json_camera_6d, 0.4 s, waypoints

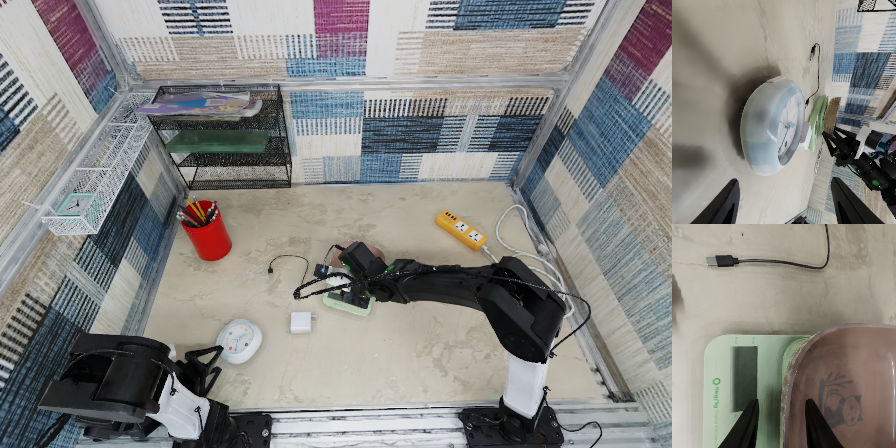R 29 161 922, -35 18 92, 28 -92 29, 34. L -271 311 800, 51 -31 80, 22 -85 -47, 66. Camera 875, -1 -64 -77
{"right": {"position": [0.029, 0.161, 0.922], "rotation": [-0.897, -0.354, -0.266, 0.277, -0.917, 0.287], "gripper": 0.034}, "left": {"position": [-0.271, 0.311, 0.800], "rotation": [-0.832, -0.418, 0.365, 0.222, -0.854, -0.471], "gripper": 0.066}}

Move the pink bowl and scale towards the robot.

{"right": {"position": [0.026, 0.158, 0.925], "rotation": [-0.892, -0.357, -0.276, 0.281, -0.918, 0.281], "gripper": 0.021}, "left": {"position": [-0.271, 0.311, 0.800], "rotation": [-0.832, -0.418, 0.365, 0.222, -0.854, -0.471], "gripper": 0.065}}
